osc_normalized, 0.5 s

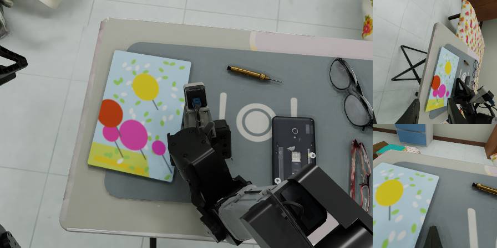R 333 50 22, 82 33 -46, 38 -92 2, 0. L 299 337 125, 51 -54 -67, 32 -60 73, 37. Camera -1 -23 860, 35 9 -93, 25 -97 0

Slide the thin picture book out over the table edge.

[0.000, -0.004, -0.086, 0.003, 0.001, 0.005, 1.00, 0.031, 0.033, -0.197, -0.256, 0.007, 0.092, 0.23]
